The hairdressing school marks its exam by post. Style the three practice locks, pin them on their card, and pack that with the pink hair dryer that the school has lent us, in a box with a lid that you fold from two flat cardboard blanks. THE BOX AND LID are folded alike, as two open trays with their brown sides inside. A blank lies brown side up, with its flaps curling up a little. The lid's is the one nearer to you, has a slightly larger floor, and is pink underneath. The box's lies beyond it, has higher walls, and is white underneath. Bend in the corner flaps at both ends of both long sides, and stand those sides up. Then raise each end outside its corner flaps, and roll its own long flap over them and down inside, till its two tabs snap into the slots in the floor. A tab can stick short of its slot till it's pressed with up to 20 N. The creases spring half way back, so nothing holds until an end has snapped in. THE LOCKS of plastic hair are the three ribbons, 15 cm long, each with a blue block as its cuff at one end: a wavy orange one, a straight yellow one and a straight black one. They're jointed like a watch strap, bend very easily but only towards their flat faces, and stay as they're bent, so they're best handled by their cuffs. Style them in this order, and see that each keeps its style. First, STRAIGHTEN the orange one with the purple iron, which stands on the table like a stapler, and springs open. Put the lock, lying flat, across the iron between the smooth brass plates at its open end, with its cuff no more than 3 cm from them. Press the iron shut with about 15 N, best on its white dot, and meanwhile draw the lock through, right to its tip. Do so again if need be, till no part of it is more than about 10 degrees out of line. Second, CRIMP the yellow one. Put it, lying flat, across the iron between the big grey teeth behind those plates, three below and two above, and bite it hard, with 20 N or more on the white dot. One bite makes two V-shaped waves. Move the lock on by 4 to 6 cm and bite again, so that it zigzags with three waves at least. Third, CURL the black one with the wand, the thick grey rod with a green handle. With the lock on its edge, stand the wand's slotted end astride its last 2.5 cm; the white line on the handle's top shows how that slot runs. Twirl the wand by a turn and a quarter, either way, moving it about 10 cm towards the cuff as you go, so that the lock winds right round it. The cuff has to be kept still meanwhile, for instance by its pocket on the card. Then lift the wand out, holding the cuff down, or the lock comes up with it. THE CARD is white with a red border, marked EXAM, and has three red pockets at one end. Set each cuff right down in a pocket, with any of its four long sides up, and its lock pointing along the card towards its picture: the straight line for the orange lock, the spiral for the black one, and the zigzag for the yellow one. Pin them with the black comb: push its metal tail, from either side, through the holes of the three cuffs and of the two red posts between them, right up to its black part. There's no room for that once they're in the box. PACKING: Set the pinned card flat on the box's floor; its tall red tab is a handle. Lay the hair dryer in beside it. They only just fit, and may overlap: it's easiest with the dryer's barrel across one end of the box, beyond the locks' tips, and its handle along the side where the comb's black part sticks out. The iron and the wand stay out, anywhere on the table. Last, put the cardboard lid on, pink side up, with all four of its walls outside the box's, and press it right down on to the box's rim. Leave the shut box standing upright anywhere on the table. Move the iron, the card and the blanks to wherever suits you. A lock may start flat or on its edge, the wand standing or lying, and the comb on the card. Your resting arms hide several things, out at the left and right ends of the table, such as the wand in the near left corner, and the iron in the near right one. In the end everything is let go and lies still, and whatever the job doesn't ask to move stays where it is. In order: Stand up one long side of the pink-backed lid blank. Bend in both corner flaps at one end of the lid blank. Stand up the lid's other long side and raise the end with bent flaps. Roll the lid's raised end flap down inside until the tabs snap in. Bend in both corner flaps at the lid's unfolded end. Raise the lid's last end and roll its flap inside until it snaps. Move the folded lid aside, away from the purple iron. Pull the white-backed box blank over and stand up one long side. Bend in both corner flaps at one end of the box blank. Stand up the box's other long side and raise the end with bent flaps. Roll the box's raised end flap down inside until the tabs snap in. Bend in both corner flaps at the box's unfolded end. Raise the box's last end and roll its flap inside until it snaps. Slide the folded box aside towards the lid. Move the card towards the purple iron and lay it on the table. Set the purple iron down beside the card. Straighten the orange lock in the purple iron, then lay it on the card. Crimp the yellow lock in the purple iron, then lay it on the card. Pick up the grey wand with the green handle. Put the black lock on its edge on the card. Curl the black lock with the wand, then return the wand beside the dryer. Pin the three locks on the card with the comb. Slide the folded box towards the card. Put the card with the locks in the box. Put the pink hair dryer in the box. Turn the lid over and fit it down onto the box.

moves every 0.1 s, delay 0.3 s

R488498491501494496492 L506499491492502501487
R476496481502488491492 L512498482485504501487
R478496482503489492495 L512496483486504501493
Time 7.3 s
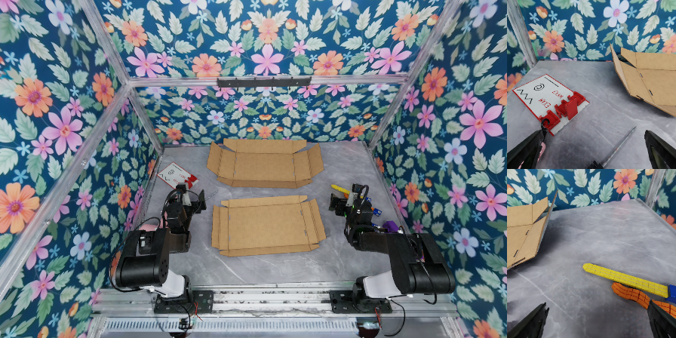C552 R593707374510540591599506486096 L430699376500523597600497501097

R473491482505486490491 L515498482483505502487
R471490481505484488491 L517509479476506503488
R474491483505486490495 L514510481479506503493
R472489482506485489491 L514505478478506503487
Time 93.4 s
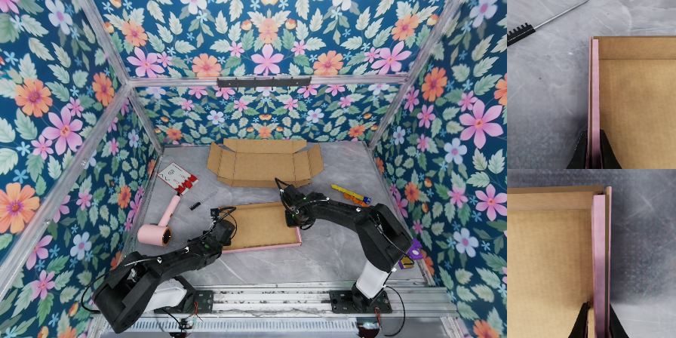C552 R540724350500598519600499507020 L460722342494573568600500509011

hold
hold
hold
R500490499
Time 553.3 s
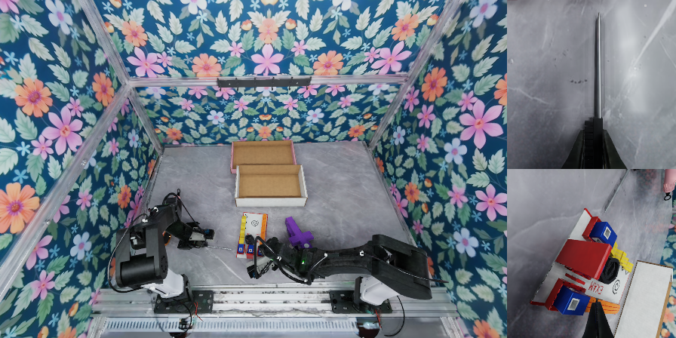C552 R502716323446566552464426557000 L446723327546588492486498401016

L505493500501498496490
L505493499501498496490
L505493499502498496490
R501502500 L505493499501499496490
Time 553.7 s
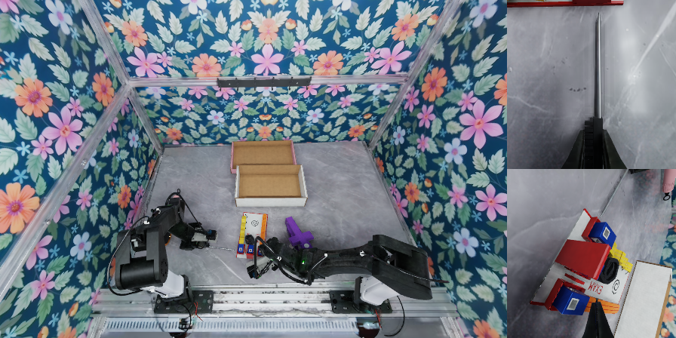C552 R501716323446566552465426557000 L447723327546589492486499401016

L505493499501499496490
L505493499501499496490
L505493499501499496490
L505493499502499496490
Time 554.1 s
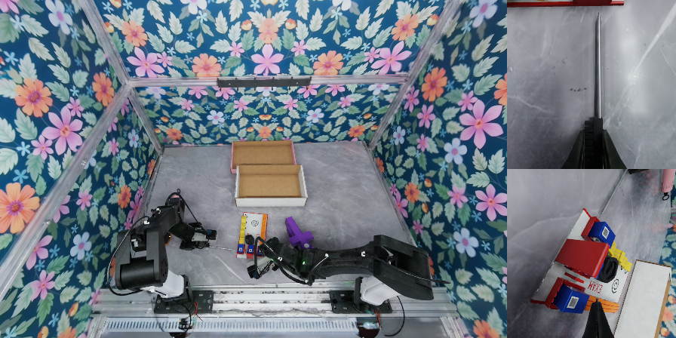C552 R502716323446566552465426557000 L447723327546589492486499401016

L505493499501499496490
L505493499501499497490
L504494498501499497490
L504494498501499497490
L504494499501499497490
L503494498
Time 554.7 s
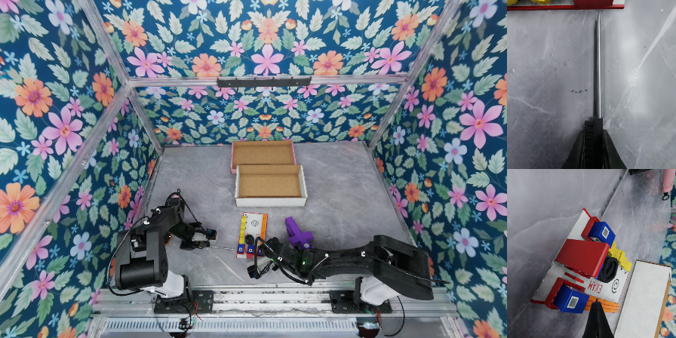C552 R502716323446566552465426557000 L448723327547588493486499401016

L503495498
L503495498
L504495498
L503495498
L503495498
L503495498
L504495498
L504495498
L503495498
L502496497
L502496497
L502497497
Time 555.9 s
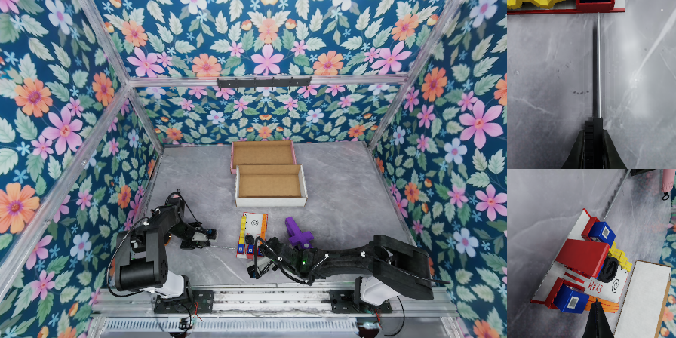C552 R502716323446566552465426557000 L448722328547588494486500401016

L502497497
L502497497
L503497497
L503497497
L502497497
L501497497
L501497497
L502497497
L502498497
L502498497
L501498497
L501498497
L501498497
L502498497
L502498497
L502498497
L501498498
L501498498
L501498498
L501498498
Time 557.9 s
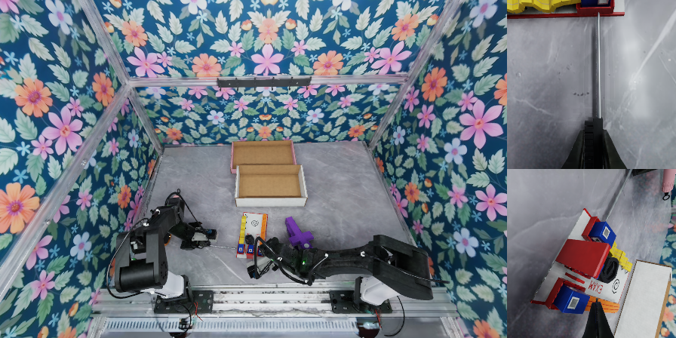C552 R502716323446566552465426557000 L449722327548587494487500401016

L501498498
L501498498
L501499498
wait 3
L501500499
L502500499
